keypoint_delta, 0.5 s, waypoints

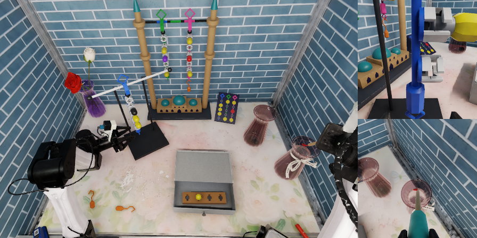R 400 423 288, 43 61 66, 84 0 -54, 20. L -247 700 520, 88 1 47, 47 -1 -88, 55. Camera 847, -2 76 65, 100 3 0

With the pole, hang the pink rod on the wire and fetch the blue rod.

R537548555501529468467529489 L534502521497501507500498499
